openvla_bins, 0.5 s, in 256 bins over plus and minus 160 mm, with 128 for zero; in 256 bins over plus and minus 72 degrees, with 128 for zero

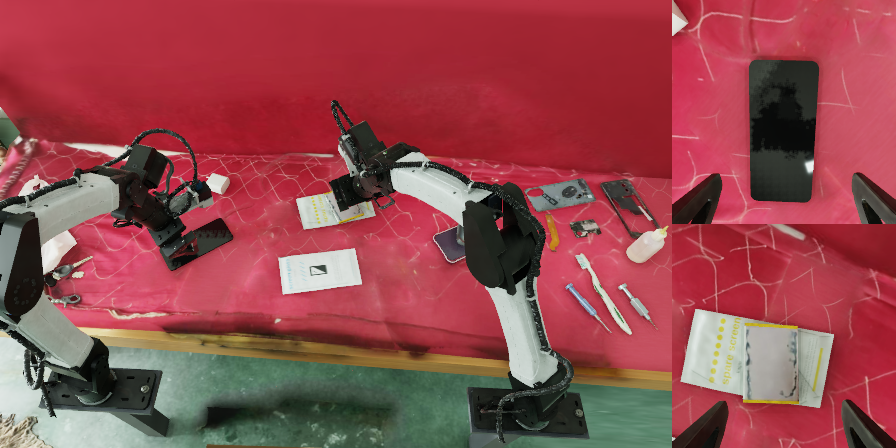R 44 -70 1078, -20 13 97, 91 -33 23, 83. L -329 21 1034, 25 37 90, 58 69 -44, 94. Camera 935, 0 -56 -83

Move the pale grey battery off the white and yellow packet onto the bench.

128 129 128 128 128 128 223 128 128 128 128 128 128 255
